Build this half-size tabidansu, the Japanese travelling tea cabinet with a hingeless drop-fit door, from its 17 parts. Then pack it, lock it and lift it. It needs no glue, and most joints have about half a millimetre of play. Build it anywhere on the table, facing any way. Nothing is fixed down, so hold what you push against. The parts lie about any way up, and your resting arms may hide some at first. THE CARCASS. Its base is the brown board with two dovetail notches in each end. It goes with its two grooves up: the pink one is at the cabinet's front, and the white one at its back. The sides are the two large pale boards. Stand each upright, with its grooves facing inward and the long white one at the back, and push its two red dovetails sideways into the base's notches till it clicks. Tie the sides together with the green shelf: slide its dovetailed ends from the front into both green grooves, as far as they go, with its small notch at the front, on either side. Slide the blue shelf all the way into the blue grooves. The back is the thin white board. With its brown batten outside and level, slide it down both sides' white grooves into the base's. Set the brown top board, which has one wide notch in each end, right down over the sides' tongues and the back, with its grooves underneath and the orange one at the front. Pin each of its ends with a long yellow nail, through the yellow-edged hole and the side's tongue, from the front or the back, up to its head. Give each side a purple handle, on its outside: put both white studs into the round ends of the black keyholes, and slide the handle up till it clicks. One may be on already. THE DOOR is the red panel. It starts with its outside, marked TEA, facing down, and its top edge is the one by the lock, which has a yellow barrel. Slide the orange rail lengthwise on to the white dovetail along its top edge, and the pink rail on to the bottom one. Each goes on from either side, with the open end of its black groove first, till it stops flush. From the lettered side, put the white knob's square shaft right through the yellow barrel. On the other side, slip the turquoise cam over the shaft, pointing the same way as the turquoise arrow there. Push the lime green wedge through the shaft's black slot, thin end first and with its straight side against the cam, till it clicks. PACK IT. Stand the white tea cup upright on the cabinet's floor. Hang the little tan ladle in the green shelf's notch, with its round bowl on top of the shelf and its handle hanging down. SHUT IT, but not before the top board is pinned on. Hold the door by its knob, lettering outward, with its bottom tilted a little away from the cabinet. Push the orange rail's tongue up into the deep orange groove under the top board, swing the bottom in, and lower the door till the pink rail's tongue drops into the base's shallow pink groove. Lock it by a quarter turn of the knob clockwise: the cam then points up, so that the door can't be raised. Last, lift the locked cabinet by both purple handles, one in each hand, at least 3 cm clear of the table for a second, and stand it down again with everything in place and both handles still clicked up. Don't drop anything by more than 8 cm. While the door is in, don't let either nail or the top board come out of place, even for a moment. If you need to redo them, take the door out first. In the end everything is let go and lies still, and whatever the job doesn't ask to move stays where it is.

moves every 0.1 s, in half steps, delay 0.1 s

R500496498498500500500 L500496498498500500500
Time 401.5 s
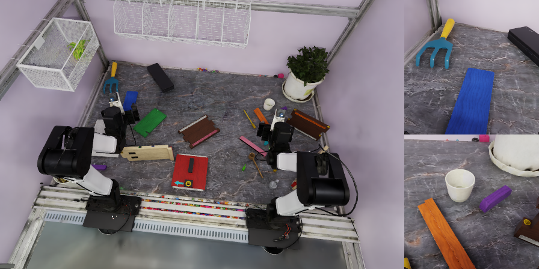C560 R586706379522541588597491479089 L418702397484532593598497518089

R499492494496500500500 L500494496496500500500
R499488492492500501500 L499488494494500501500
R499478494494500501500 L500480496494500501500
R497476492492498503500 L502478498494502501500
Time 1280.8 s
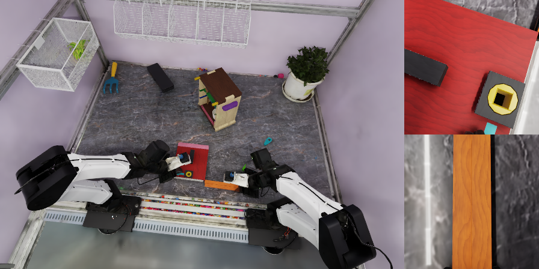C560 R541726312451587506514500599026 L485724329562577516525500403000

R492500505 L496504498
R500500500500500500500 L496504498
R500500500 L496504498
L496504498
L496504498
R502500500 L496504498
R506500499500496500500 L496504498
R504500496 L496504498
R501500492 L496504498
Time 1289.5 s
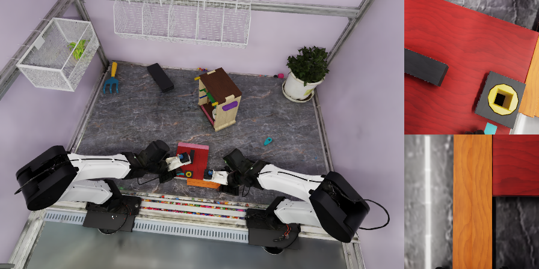C560 R523726314453588505512500599046 L485724329562577516525500403000

L498504498
L498504498
L498504498
hold
L498504498
L498504498
L498504498
L498504498
L498504498
L498504498
hold
R508494495498500498500 L495498494496500504500
R513490490498498496500 L491492493496500504500
R519484486496496496500 L487488489495500507500
R520478484496494496500 L485484488493500507500
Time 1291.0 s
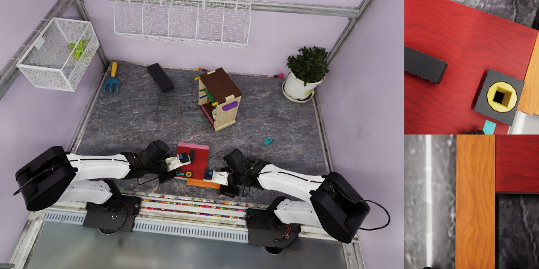C560 R524726314454589504512501599054 L484724329561578515525500403000

R519472492500494498500 L486472498493492507500
R518470496502494500500 L485460508494486505500
R519488510506500501500 L494454521496476502500
R522506520508504501500 L510448535500468498500
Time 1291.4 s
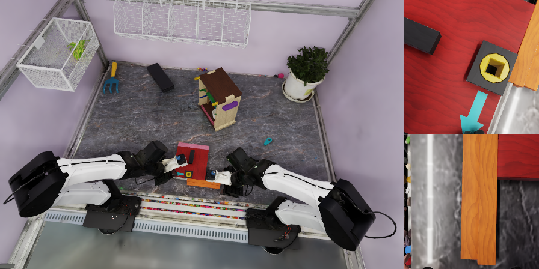C560 R527722313456589504511500599054 L478724325554583512528496404000

R511520511504504500500 L527444547502462496500
R500528496498502498500 L540438556505456491500
R493522495498500498495 L549438559505452491538
R494512497498500500495 L551440563505448491538
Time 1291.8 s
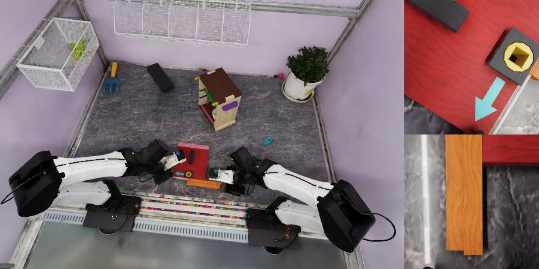C560 R529725315457590506513500599054 L476723327543589516545494411007

R496506498500500502495 L554444564505446491523
R498504496500500502495 L554446564505444491500
R500504496500500500495 L555446560505444491500
R499504494498500500495 L555448560505446491500
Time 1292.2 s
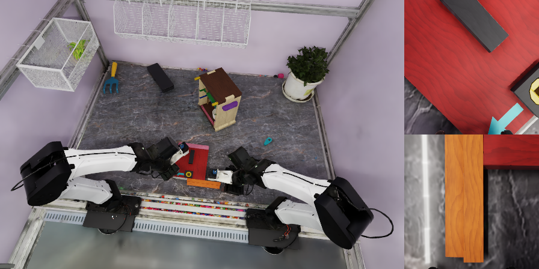C560 R528725315457590506513500599046 L478721331531593521565495424038

R500504496498500500495 L555448560505446491500
R500504496500500500495 L553452558505446491500
R500502496500500500495 L554454554503446494500
R500502498500500500495 L552456552503446494500
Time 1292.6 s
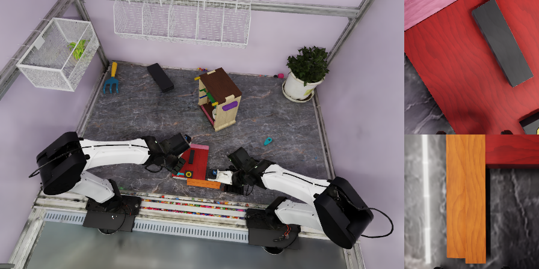C560 R528726315457590506513500599039 L481720336519595524582499442038

R500498502500502500495 L552458552503446494500
R500498502500500500495 L550460551504446496500
R500498502500500500495 L550462549504448496500
R500498502500500500495 L552464547504450496500
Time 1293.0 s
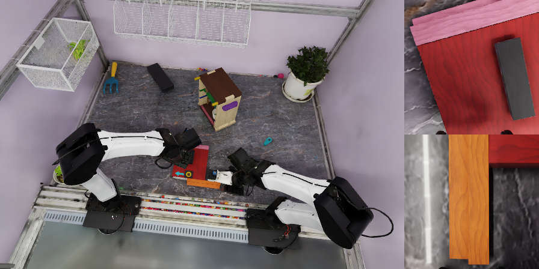C560 R528726314457590506513500599032 L485719340506597524593503464038

R500498502500500500495 L553466544505458491500
R500498502500500500495 L555468542507468487500
R500498502500500500495 L555470540508476485500
R500498502500500500495 L551476539508484483500
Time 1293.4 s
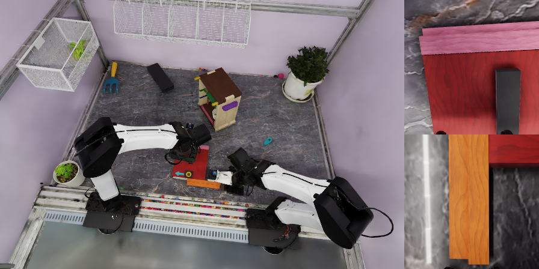C560 R528726314457590506513500599025 L488718343497598521598506482038

R500498500500500500495 L546482537510490483500
R500498500500500500495 L544486535510494483500
R500498500500500500495 L546488537512498483500
R500498500500500500495 L548488537512498483500
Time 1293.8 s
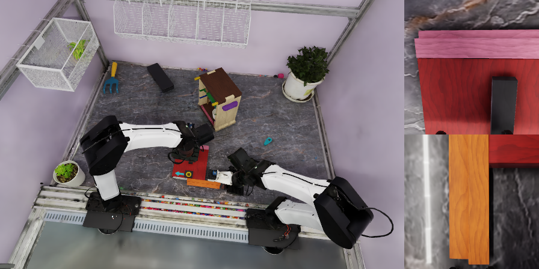C560 R528726314457590505513500599018 L489719344495598520599508486038

R498498500500500500495 L549486539512498481500
R498498500500500500495 L551480539514498478500
R500498502500500500495 L551474539514498478500
R500498502502500500495 L549474539514498478500
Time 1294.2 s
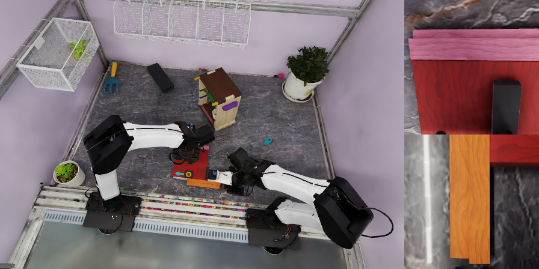C560 R528726314457590505513500599010 L489721344494598519599508486038

R500500502502500500495 L546474537514498480500
R498500500502500502495 L546474537514498480500
L542476534512498483500
L529482527509498487500
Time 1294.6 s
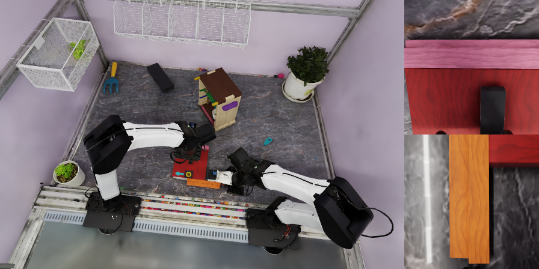C560 R528726314457590505513500599000 L493720346499598522599504487038

L516490516505500491500
R500500502500500500508 L505496508
hold
hold
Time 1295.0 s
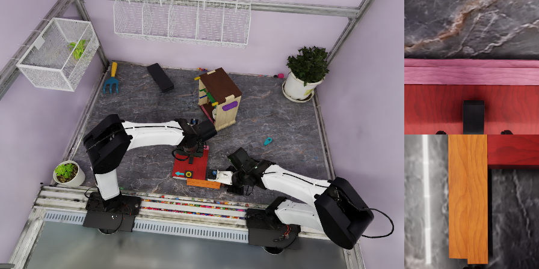C560 R528726314456590506513500599000 L496718349503597525599500488038

hold
hold
hold
hold
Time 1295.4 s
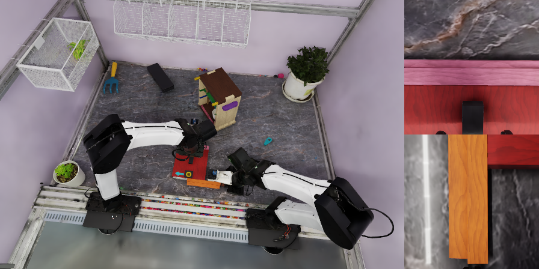C560 R528726314456590506513500599000 L496718349504597525599500487038

L498500498
hold
L498500498
hold
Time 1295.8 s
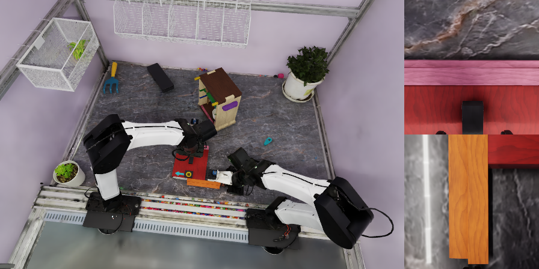C560 R528726314457590506513500599000 L496718349504597525599500487038

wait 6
L498510500
L498518502
L498522504
L503518506
L507520505
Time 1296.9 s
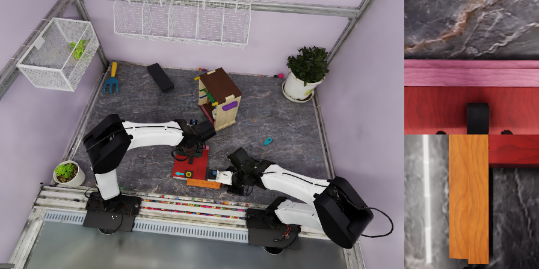C560 R528726314457590505513500599000 L495719349503597525599500487038

L507524505
L505530506
L505534506
L504530504
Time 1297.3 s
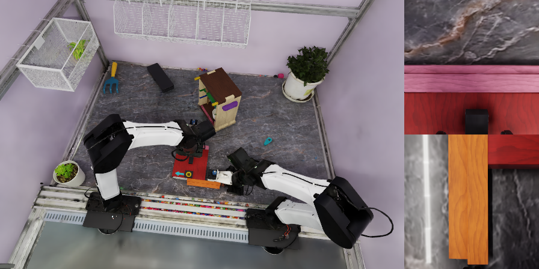C560 R528726314457590506513500599000 L495721350504597525599499487038

L504522502
L504516502
L504516500
L502516500
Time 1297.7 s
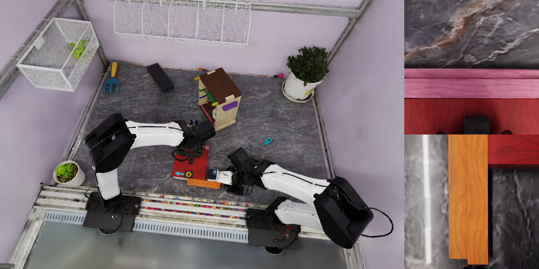C560 R528726314457590506513500599000 L495722350504597525599499487038

L502516500
L502514500
L502508500
hold
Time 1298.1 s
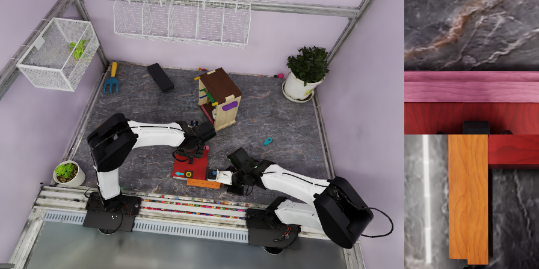C560 R528726314457590505513500599000 L495724351503597525599500487038

hold
hold
L500500500500500500462
L500500500500500500462
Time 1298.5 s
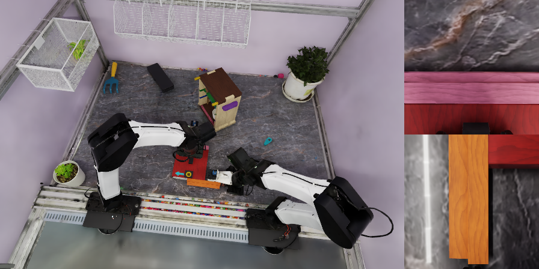C560 R528726314457590505513500599000 L496724351503597525599500487028

L500500498500500502483
L500500498500500502483
L500500498500500502483
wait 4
L498504498
L498506496
L496506498
L496506498
L496506498
L496506498
L496506498
L496506498
L496506498
L496506498
L496506498
L496506498
R494500499500502502500 L496506498
R488500497 L496506498
R488498499 L496506498
R484498502 L496506498
